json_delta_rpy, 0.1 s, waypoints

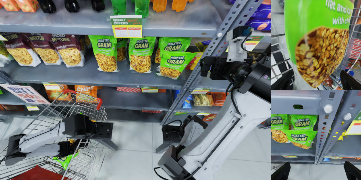R 190 -269 318, 85 0 -52, 2 -100 3, 95. L 48 367 -347, 66 -21 -72, 69 -20 70, 90. Camera -139 3 651, 51 2 -86, 5 -100 0

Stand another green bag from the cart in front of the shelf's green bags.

{"right": {"position": {"x": 0.0, "y": 0.1, "z": 0.0}}, "left": {"position": {"x": 13.4, "y": 3.6, "z": 5.2}, "rotation": {"roll": -0.3, "pitch": -2.4, "yaw": 2.6}, "grip": 0.96}}
